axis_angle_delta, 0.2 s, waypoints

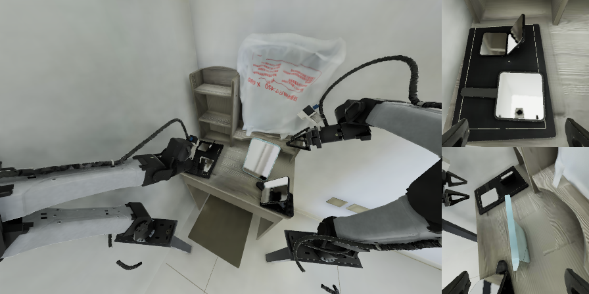R 308 -237 220, 27 78 -56, 77 -53 -36, 92. L 275 166 108, 72 -17 -67, -26 -96 -3, 92. Camera -75 4 564, 69 8 -72, 8 -100 -3

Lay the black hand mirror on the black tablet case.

right position: 0.0 0.0 0.0; rotation: 0.82 0.47 -0.33 0.3; gripper: 9.3
left position: 0.8 -0.7 1.9; rotation: -0.43 -0.90 0.00 4.1; gripper: 9.3
